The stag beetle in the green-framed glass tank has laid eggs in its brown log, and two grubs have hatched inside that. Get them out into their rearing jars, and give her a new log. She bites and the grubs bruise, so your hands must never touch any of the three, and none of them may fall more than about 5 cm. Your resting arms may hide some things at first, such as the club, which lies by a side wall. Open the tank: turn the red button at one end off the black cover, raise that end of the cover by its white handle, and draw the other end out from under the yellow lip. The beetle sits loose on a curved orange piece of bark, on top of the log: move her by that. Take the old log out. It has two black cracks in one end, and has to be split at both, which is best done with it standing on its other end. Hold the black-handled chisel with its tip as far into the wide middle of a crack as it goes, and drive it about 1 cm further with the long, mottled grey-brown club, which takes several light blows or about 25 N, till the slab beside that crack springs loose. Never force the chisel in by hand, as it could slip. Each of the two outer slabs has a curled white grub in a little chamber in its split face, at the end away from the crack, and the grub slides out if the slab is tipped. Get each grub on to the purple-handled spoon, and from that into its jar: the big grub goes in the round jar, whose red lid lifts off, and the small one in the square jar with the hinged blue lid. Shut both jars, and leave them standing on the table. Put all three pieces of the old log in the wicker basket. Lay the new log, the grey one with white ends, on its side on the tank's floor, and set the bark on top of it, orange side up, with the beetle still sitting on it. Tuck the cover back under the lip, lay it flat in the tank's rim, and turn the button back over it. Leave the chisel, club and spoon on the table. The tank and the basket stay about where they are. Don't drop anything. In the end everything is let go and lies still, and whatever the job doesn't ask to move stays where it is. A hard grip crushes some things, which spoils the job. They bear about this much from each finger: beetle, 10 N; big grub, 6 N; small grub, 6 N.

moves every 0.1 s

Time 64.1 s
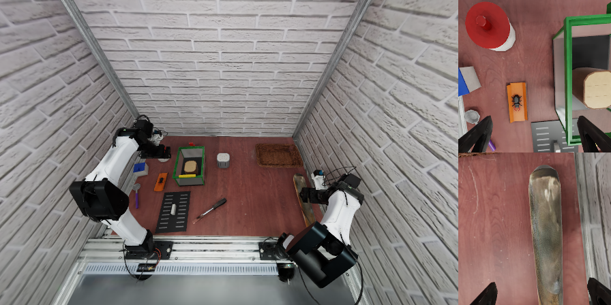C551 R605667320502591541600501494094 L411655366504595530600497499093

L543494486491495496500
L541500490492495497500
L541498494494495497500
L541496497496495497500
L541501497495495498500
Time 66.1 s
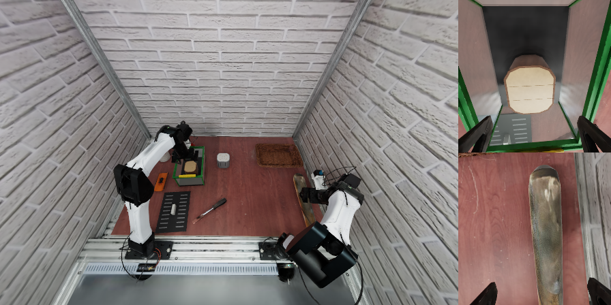C551 R605667320502591541600501494094 L445667365507599508600493504093

L499500496
L499499496
L499499496
L499499496
L499499497
L499499498
L498499499
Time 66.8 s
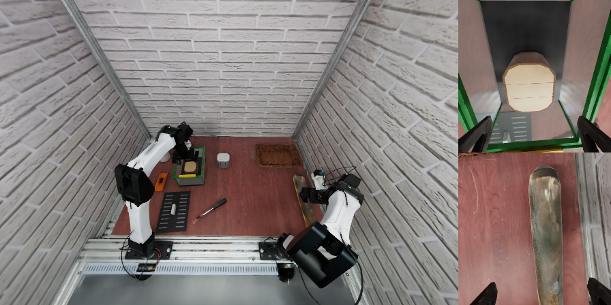C551 R605667320502591541600501494094 L445667364506600506600493505093

L498498500
L498498500
L498498500
L498498500
L498498501
L498498501
L498498501
L498504500
L498510499
L498517498499499501500
L498520498
L499520500498500501500
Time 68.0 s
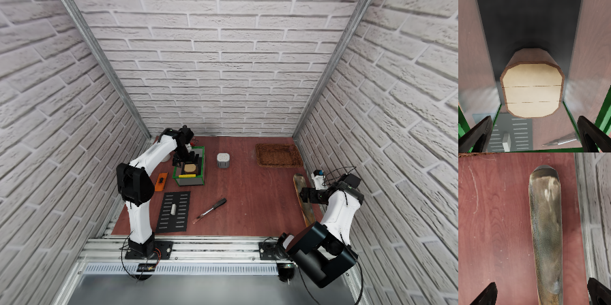C551 R605667320502591541600501494094 L444673363505600502600495506093

L499523501496500502500
L499523502495500502500
L499524501494500503500
L499519502495500502500
L499510502
